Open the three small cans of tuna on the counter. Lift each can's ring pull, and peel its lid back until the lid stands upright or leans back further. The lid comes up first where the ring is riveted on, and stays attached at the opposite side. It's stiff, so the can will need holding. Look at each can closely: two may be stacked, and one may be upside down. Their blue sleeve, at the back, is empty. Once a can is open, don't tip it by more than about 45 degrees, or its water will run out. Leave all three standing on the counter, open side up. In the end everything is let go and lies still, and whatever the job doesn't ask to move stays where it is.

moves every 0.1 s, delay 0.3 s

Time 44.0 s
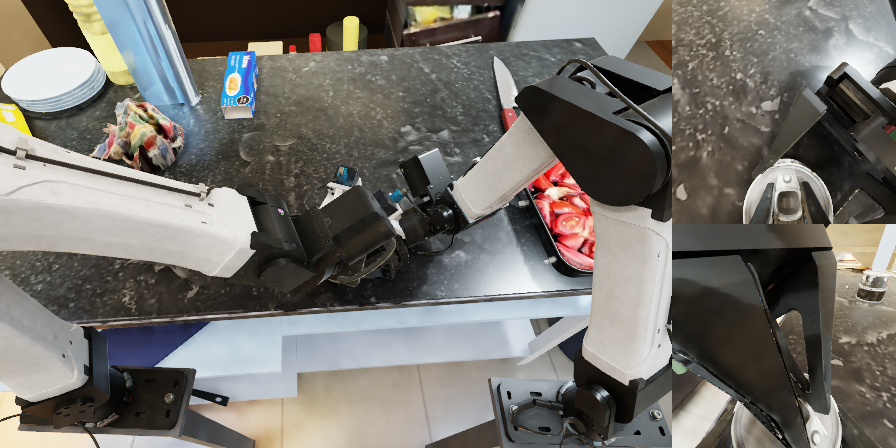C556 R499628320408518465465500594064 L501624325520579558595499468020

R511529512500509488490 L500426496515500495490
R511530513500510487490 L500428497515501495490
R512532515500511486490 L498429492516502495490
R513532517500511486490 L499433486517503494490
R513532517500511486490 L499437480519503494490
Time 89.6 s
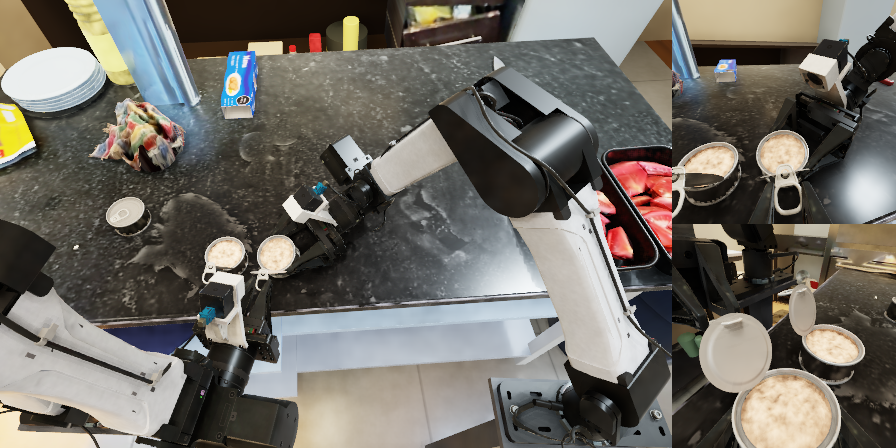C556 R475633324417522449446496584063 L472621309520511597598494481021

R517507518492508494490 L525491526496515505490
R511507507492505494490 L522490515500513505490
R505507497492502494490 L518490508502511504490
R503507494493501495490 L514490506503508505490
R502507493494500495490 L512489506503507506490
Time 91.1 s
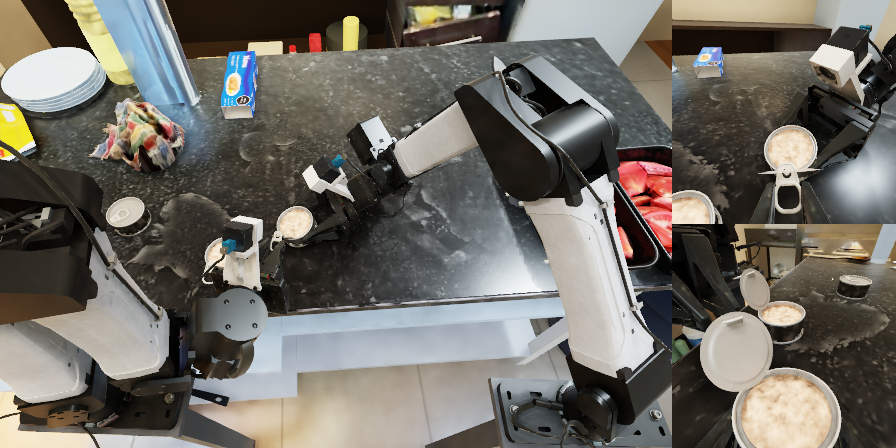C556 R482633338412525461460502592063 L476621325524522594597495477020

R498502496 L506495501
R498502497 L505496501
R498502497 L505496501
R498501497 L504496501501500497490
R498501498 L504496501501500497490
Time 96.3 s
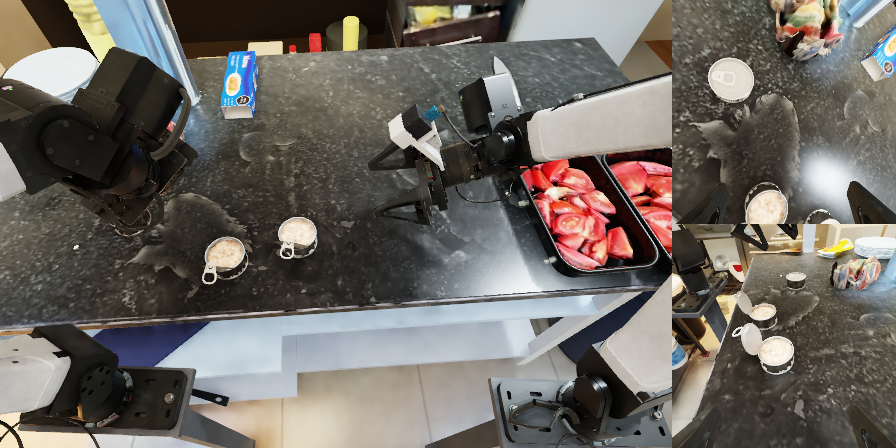C556 R515608340407537500503507600093 L432602337479585549555469578089

R528488511500520495500 L482506499484485486500
R529489510499520495500 L482506499484485485500
R529489510499520495500 L483507499484485485500
R530490509498520495500 L484508499485485485500
R530491509498520495500 L484509498485484485500
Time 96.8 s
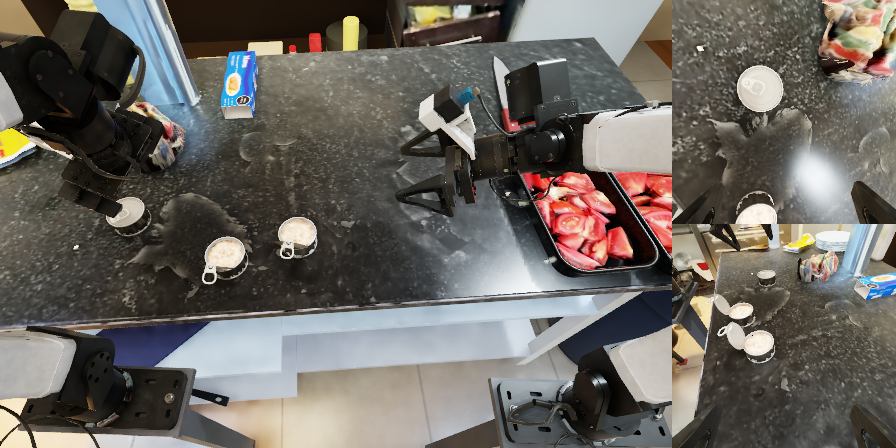C556 R524601342411542520524505597093 L421605341482594530528476593093

R531491508497520495500 L485510498485484485500
R530492508497519495500 L486514498485484485500
R528494508497518495500 L490517497487486486500
R523496508498515496500 L495515494488489488500
R519497508499513497500 L500513493491493490500
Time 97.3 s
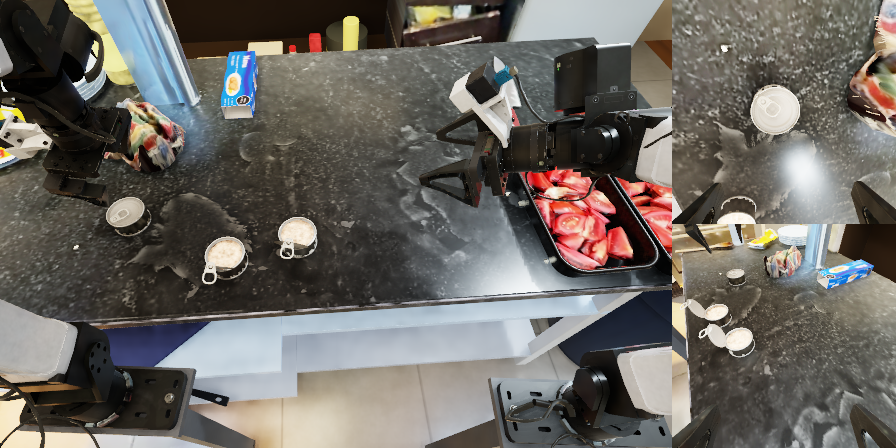C556 R534594343420547537543503590093 L411610345490599512501488599093

R517496509499511497500 L503510493493496492500
R515496509500510498500 L504509493495498494500
R513495509501509498500 L504508494496498495500
R512492510502509499500 L504509494496498495500
R512491510503508499500 L504511492494498495500
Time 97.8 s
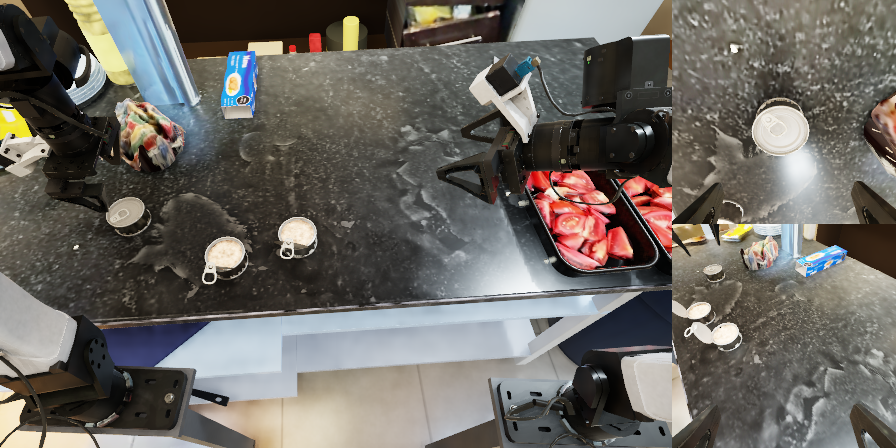C556 R540593343427552544554504584093 L407616346497600504490496599093

R512491511503508499500 L504513491494498495500
R511492511503508499500 L504513490494498495500
R509492511503507499500 L504509490494499495500
R508492511504506500500 L505506490495500495500
R507492511504505500500 L506504490495500495500
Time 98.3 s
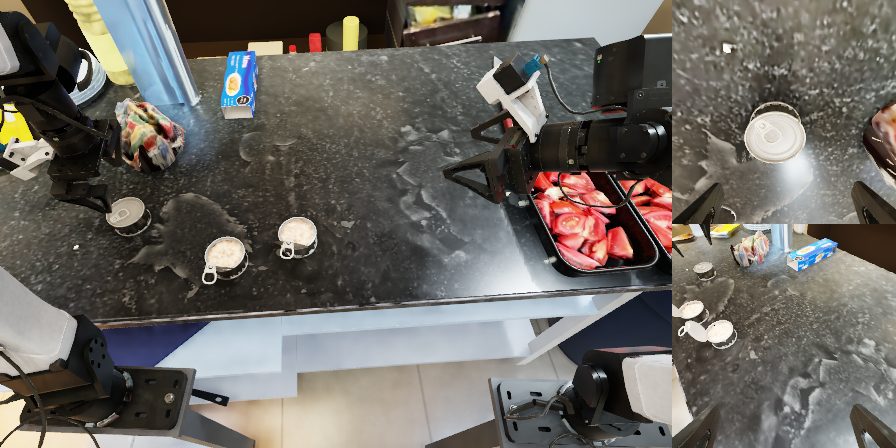C556 R542593342430553547558504581093 L406619347498600503487496599093

R507492511504504500500 L506502490495500496500
R506492511504504500500 L506502489495500496500
R506492511504504500500 L506502489495500496500
R504492510504503500500 L506502489495501496500
R503493509504502500500 L504502490496501497500
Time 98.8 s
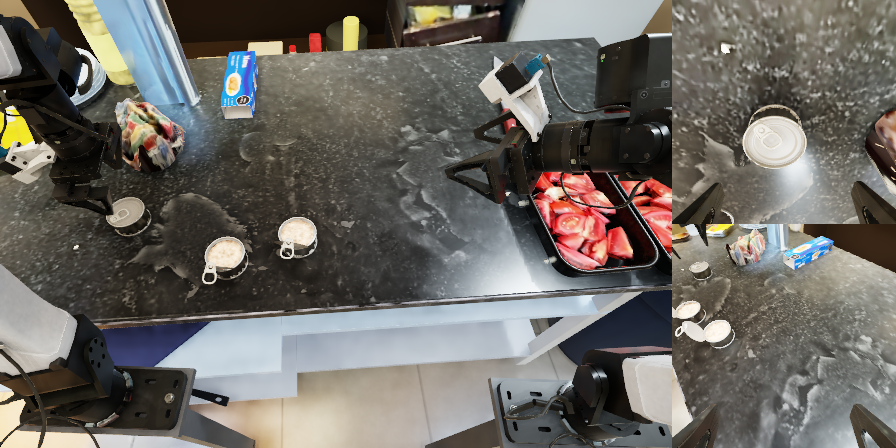C556 R543593343431554548560504580093 L406620347499600503486497599093

R501494506503501500500 L503502492497501498500
R501497504 L501501495
L501501497
hold
R500502499
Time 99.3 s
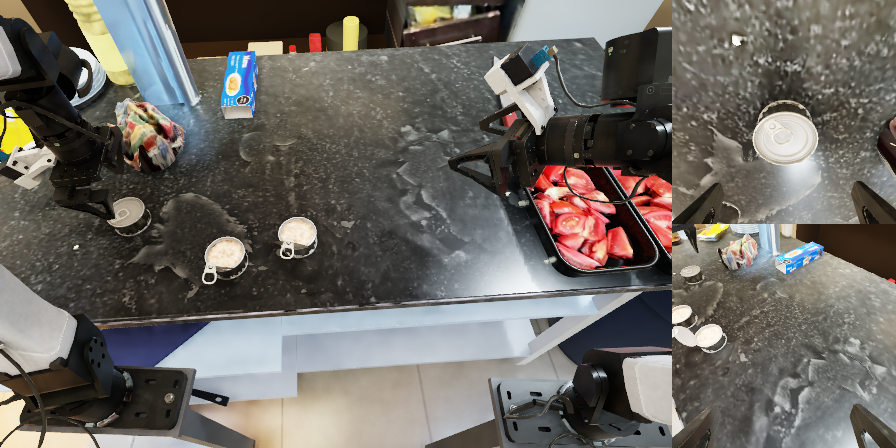C556 R544591345432552552562501579093 L408621345503600499485501599093

R499502499
R499502499
R500502499
R500502499
R500502499
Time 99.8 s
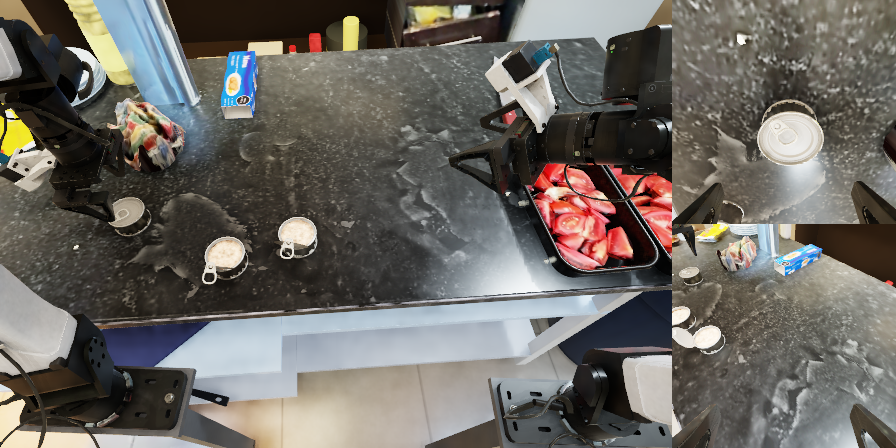C556 R544590345432552552562501579093 L408621344503600499486502599093

R500502499
R500502499
R500502499 L498509502
R500502499 L496519503500499501500
R500502499 L495526504
L494527506
L494522507
L494517508503500502500
L495514508503500503500
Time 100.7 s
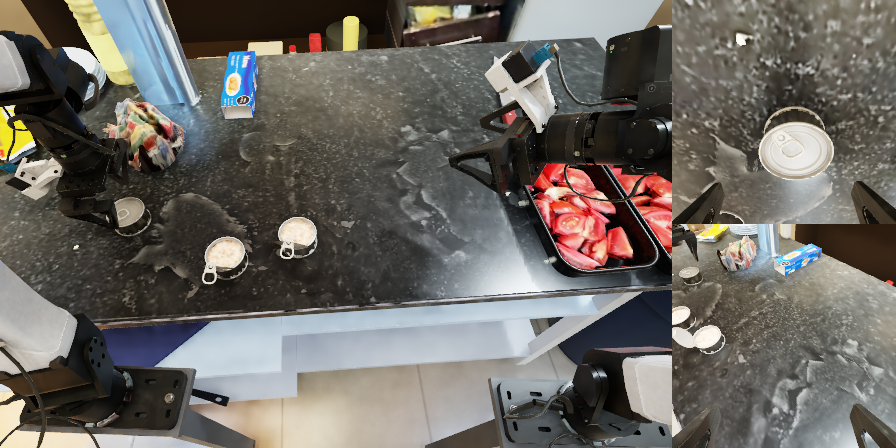C556 R544590345432552552562501579093 L408627343503600496486504599093

L495513507502500502500
L495512506
L495512505
L496512504
L496512503
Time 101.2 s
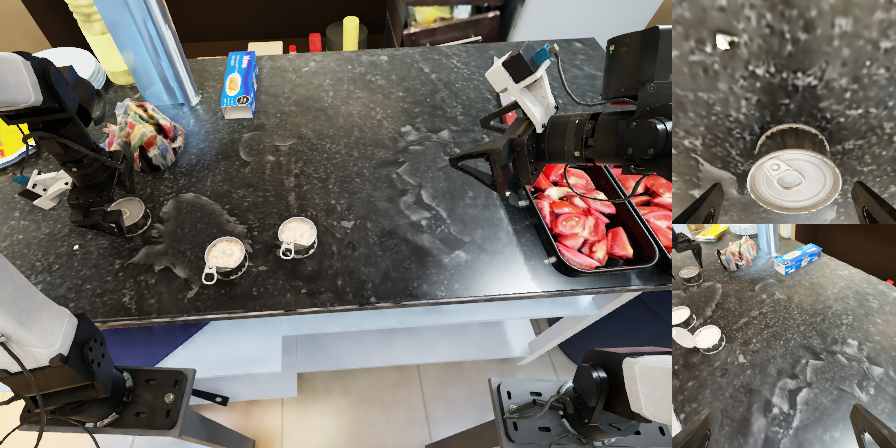C556 R544590345432552552562501579093 L407633344503600498486502599093

L496509503
L496505503
L496503503
L496502502
L496502502
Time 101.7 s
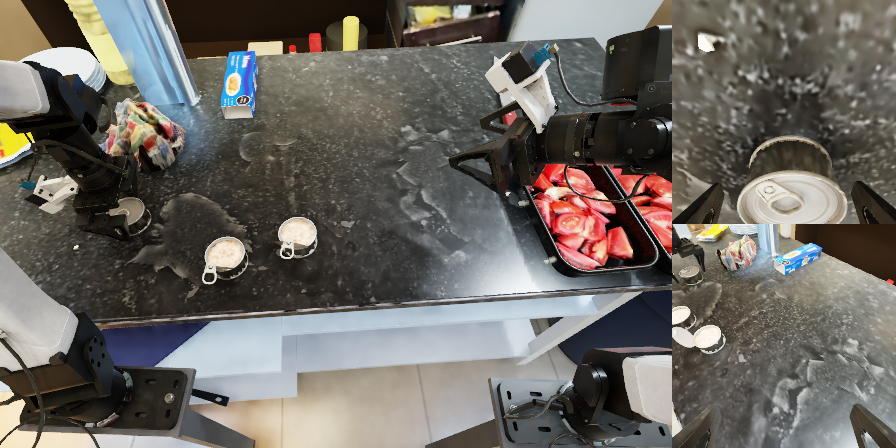C556 R544590345432552552562501579093 L407636345503600498486502599093

L497503502
L497502501
L498502501
L498500501
hold
hold
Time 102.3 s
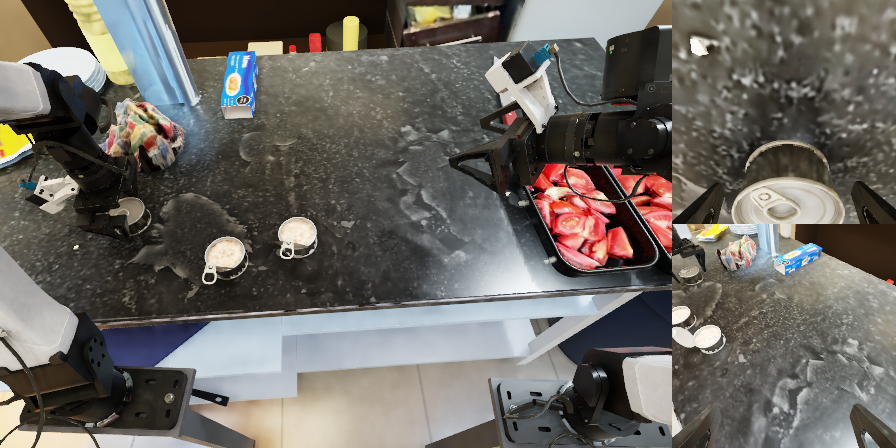C556 R544590345432552552562501579093 L406636345502600499486502599093

hold
hold
L500500500500500500460
L500500500500500500460
L500500500500500500460
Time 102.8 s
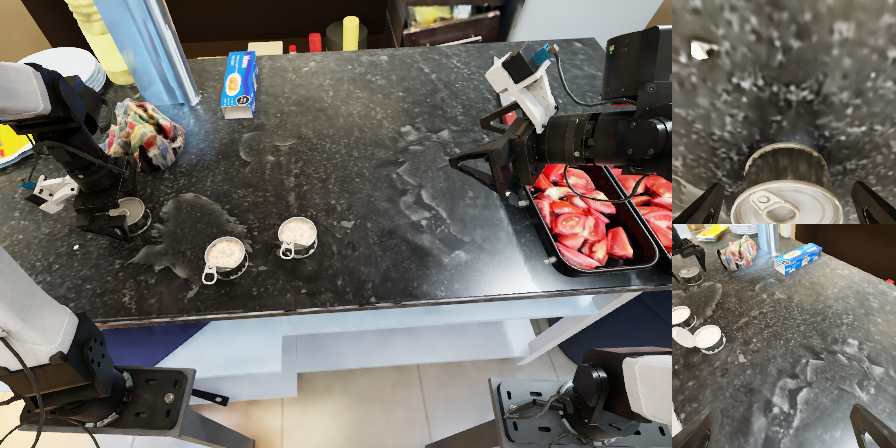C556 R544591345432552552562502579093 L406636345502600499486502599093

L500500500500500500460
L500500501500500500460
L500500501500500500460
L502488500500502500490
L505477499500503500490
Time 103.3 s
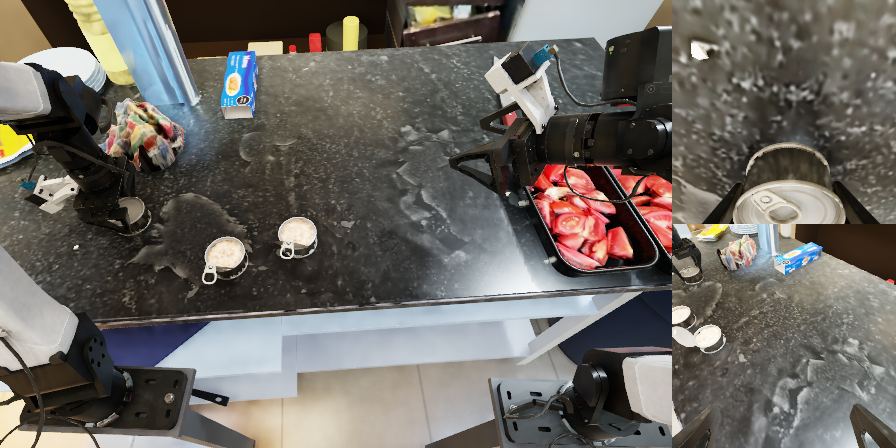C556 R544591345432552552562502579093 L406636345502600499486502599063

L512464498500509500490
L518453498501514501490
L517458497502513501490
L522461494501517500490
L525465490500521500490
L530465489500525500490
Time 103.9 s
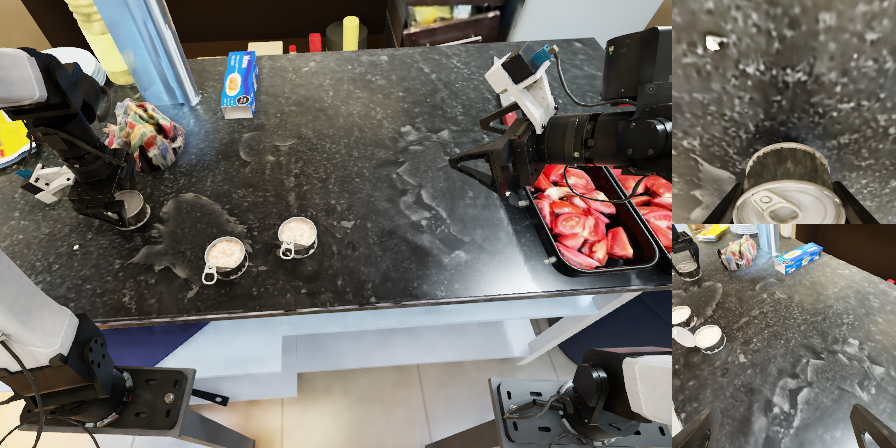C556 R544591345432552552562502579093 L409628345501600498495502600063

L534464490501528500490
L532465491502528500490
L531468490501528500490
L531471490501528500490
L531473490501528499490
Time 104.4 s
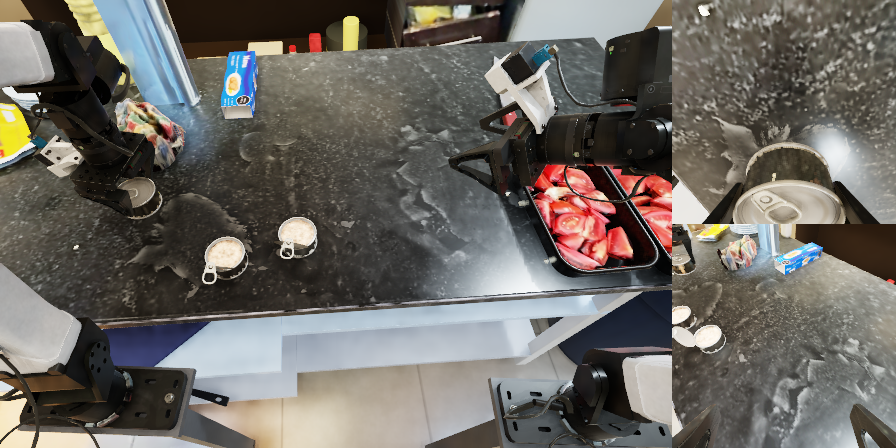C556 R544591345432552552562502579093 L420619343501600497525503597063

L531474490502528499490
L531474490502527499490
L532475490502528499490
L532476491502528499490
L531477491503528499490
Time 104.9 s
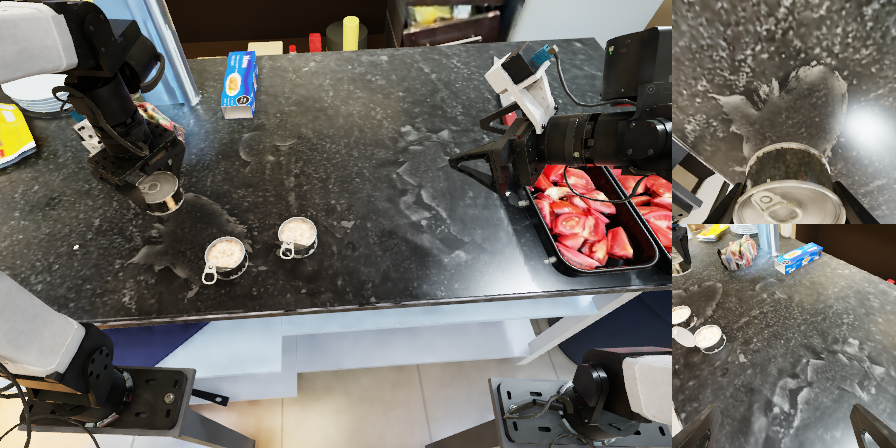C556 R544591345432552552562502579093 L432613340500600496557504582063

L531478490503527499490
L531479490503527498490
L531479491503527498490
L530481492502528498490
L531482492502528498490
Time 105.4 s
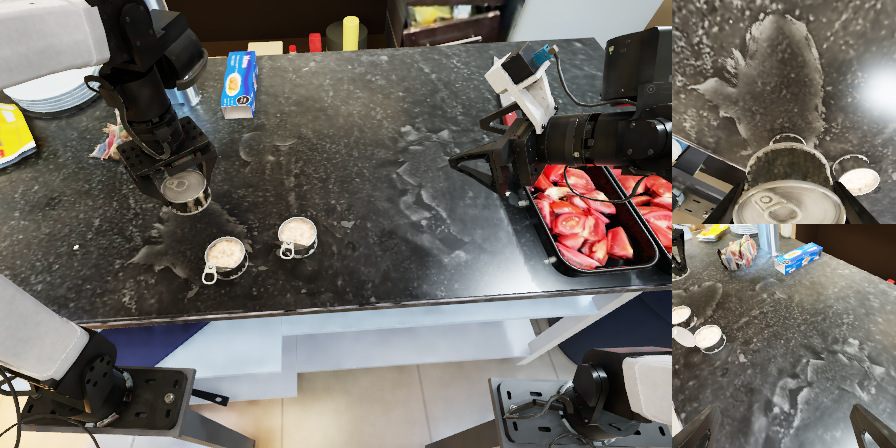C556 R544591345432552552562502579093 L445609337499600496582504557063

L531486491501528499490
L532489490501528499490
L532492491500528499490
L531493492500528499490
L531493493500528499490
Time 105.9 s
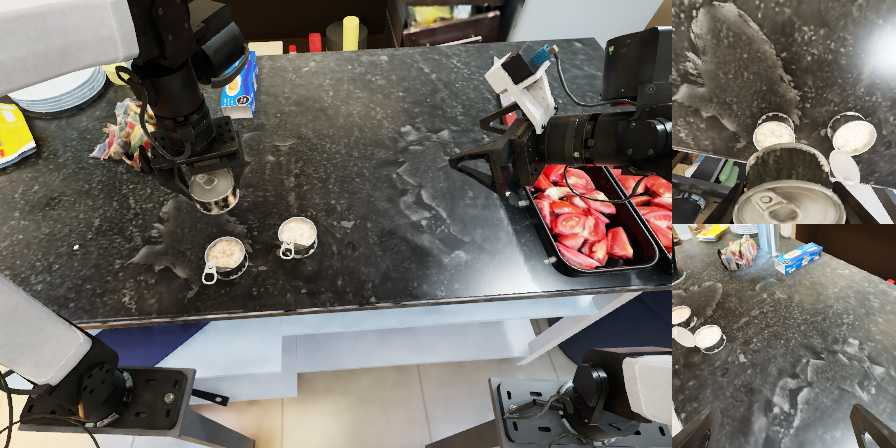C556 R544591345432552552562502579093 L457605334499600498597502525063

L532494492501528499490
L532495491501528499490
L532496492501528498490
L532497493501528498490
L533498494501528498490
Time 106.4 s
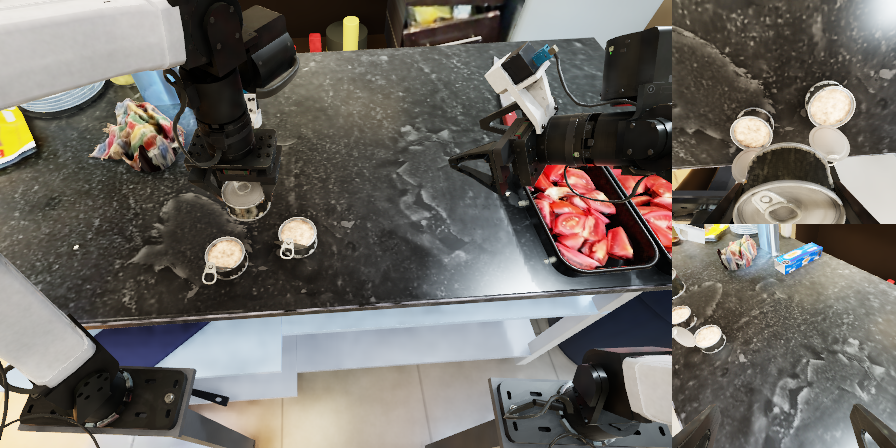C556 R544591345432552552562502579094 L469605331498600498599502490063

L534499494501528498490
L535499494501528498490
L535501494501528497490
L535503494501529497490
L535506494501529497490
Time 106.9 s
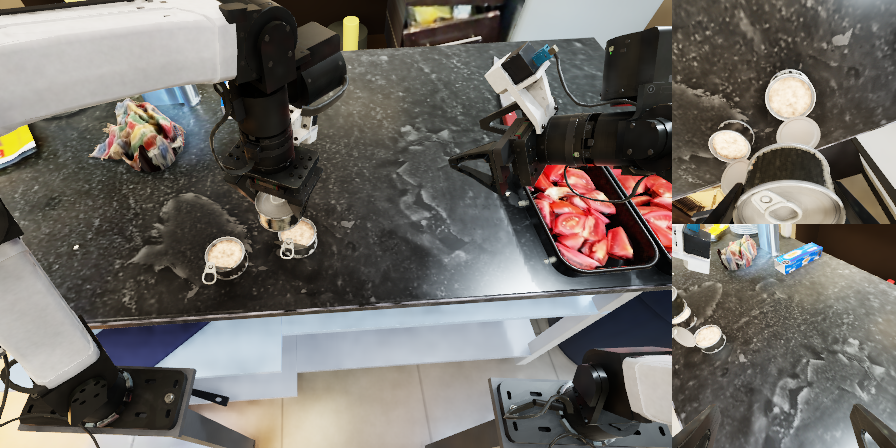C556 R544591345432552552562502579094 L481607328496600497590502457063

L537508495501529496490
L537514495502528496490
L537520496502527495490
L532528497502523495490
L527534498502519495490
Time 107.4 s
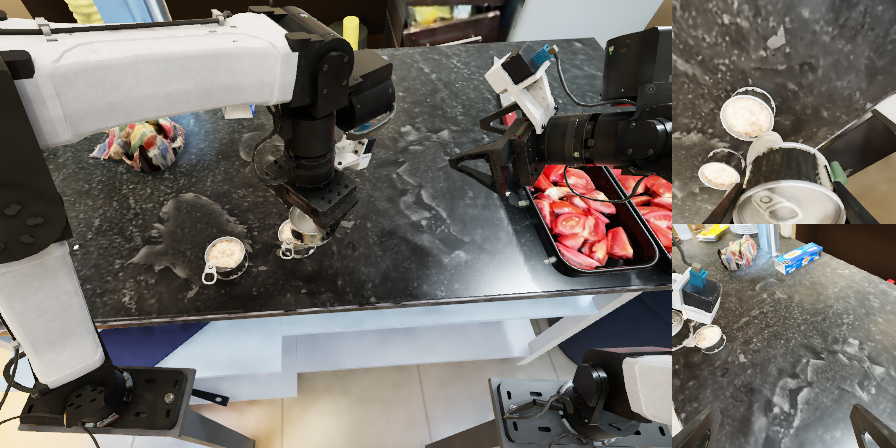C556 R544591345432552552562502579094 L493613325495600497570502428063

L518537499501512496490
L513537499501507497490
L511533501501504496490
L511531501502503495490
L511525500502503495490
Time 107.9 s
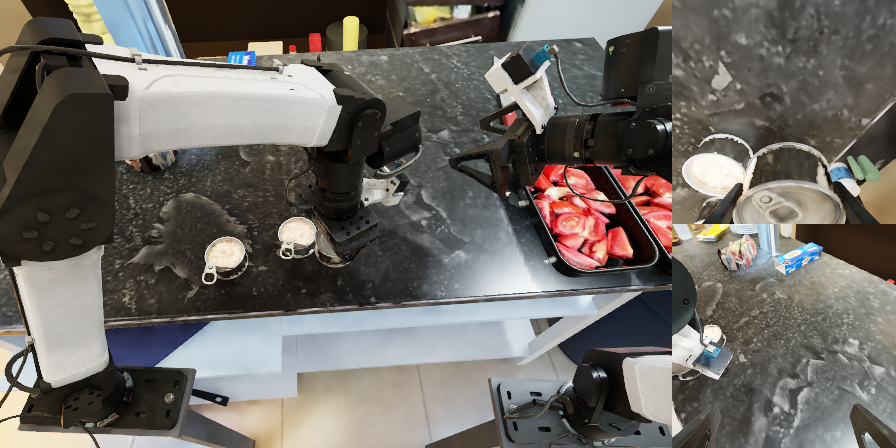C556 R544591345432552552562502579094 L499627324495600498554501416063

L510520500502502496490
L510511500501502496532
L509505499501502496532
L508504498500501497527
L505504497
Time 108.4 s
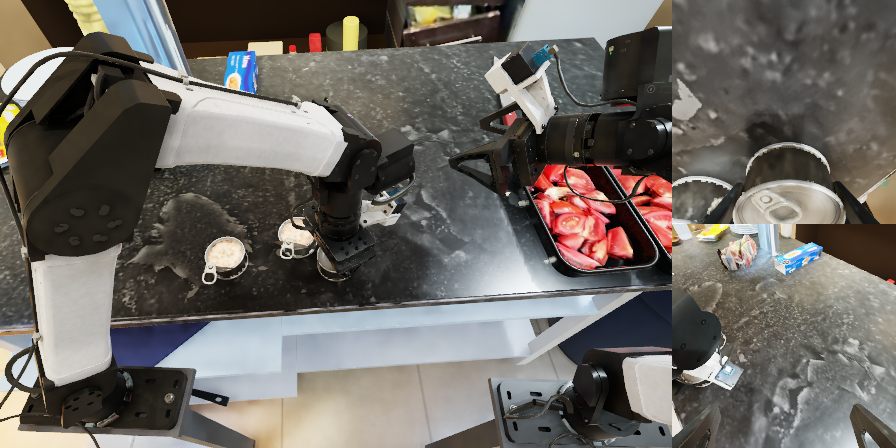C556 R544591345432552552562502579094 L500636324496600499552501415067

L504503496
L504502496
L503502496
L503487496
L501472497
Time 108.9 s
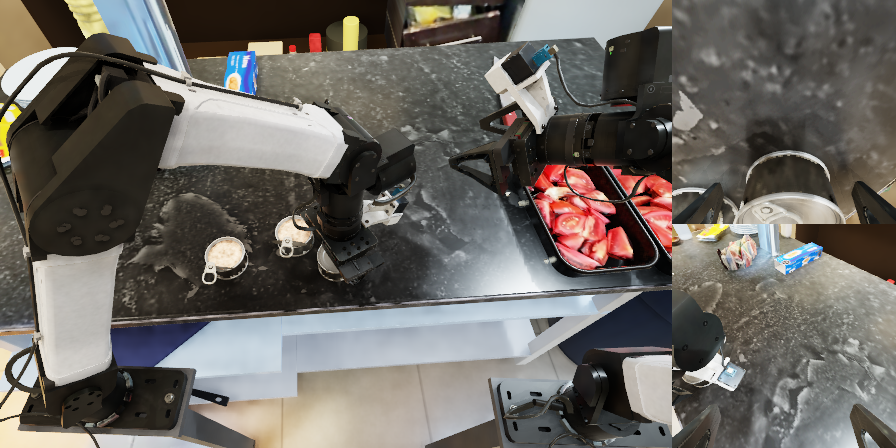C556 R544591345432552552562502579094 L501637325497600500552501415094

L502457498
L503445500
L502453499
L498449496503499496500
L496447494504497495500
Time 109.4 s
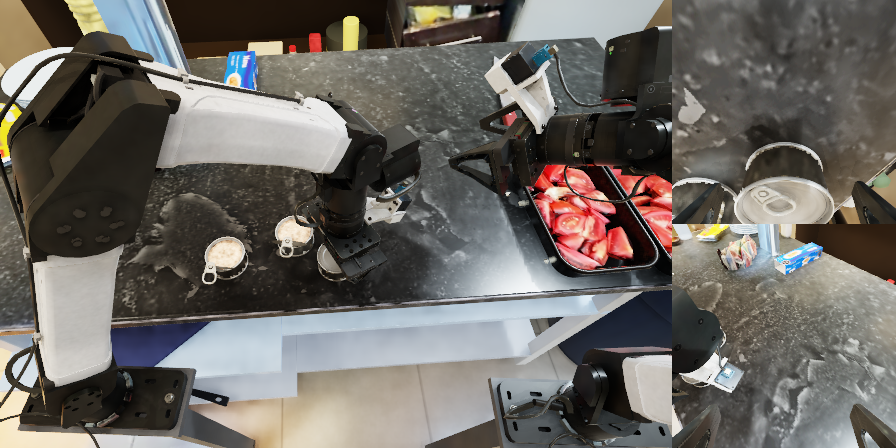C556 R544591345432552552562502579094 L502631325496600499552501414094

L497452495504497495500
L499450496509493491487
L498451495512490489487
L496455493516486486481
L496460493518484484488
